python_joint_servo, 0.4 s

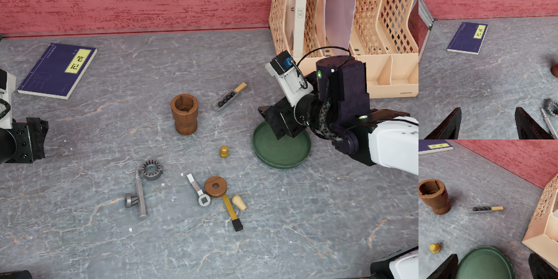R joints 18 78 38 6 -8 -18, 362 -158 140, 74 40 -55, 57 -80 18, 78. L joints 4 47 37 -27 7 5, 285 306 186, 80 -7 -60, -8 -100 1, 61. Camera -117 4 714, 56 -3 -83, -5 -100 0
right.servo_j([0.320, 1.359, 0.667, 0.104, -0.145, -0.312])
right.gripper.move(0.078)
left.servo_j([0.071, 0.815, 0.646, -0.475, 0.122, 0.081])
left.gripper.move(0.061)

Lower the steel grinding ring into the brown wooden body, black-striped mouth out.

right.servo_j([0.688, 1.550, 1.069, -0.453, -0.006, -0.335])
right.gripper.move(0.067)
left.servo_j([0.085, 0.810, 0.677, -0.680, 0.117, 0.116])
left.gripper.move(0.060)
